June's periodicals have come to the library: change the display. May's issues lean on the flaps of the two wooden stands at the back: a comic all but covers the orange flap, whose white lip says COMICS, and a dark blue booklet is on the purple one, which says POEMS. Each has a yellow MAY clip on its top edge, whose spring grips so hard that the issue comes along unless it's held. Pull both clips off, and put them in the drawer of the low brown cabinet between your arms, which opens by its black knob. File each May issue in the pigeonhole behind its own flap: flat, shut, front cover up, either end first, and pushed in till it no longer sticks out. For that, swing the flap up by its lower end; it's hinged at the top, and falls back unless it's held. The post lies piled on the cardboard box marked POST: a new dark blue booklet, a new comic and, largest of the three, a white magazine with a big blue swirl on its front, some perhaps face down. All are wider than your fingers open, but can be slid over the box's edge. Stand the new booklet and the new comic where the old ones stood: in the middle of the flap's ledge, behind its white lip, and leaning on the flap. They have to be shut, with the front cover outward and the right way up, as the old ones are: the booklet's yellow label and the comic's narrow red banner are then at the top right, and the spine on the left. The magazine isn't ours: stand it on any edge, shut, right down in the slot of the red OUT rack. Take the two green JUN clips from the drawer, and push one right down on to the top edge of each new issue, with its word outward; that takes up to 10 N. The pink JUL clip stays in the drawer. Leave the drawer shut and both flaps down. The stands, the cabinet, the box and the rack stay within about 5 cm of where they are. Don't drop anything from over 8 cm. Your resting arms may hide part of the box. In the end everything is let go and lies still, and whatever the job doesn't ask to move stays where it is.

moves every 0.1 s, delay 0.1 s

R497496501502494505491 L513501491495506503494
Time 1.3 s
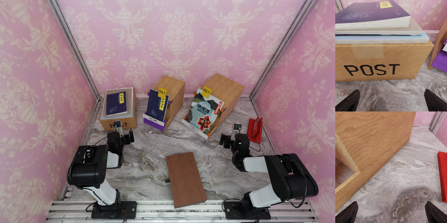C551 R592702374512548587599494489091 L433704378490541590599500511092

R493492502505488510491 L525501482491512507494
R494492502505489509495 L522499483492511507500
R489486503508486510491 L528502478490514508493
R485481504510482512491 L531512472485516510493
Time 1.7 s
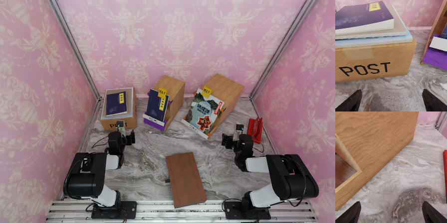C551 R592702375501548588600502497079 L438702375495545589600506503083

R489483503509485510495 L526513475487514508500
R487482502509483511490 L528511473486515509494
R483482501509481513490 L529513469485516510494
R487486501507485510495 L525510474487514508500
